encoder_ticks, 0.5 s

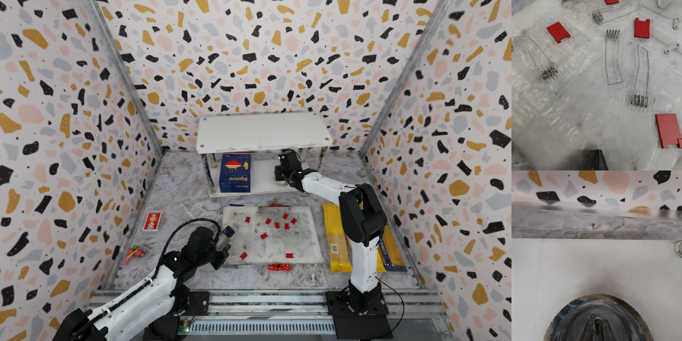R joints 28 118 85 -9 17 14, 517 -87 126, 77 7 -63, 10 -100 1, 5. L joints -32 43 10 -13 11 12, 180 148 59, 48 -54 -69, -75 -66 0, 0. Camera -127 57 864, 65 -2 -76, -1 -100 1
2362,3392,3019,1947,2246,2207,5,1679,2539,2166,1905,2176,2180,0

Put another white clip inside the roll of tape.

2363,3392,3020,1955,2252,2206,0,1678,2544,2164,1905,2173,2180,0
